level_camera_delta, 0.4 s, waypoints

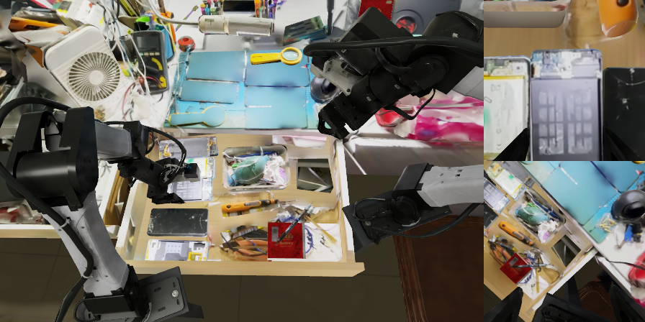R 157 515 362, -27 92 30, 73 -1 68, 85. L -214 796 330, 46 89 -2, 0 -2 -100, 70. Camera 714, -5 89 46, 100 6 0

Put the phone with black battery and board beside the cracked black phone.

R500500500500500500499 L502505500500500499493
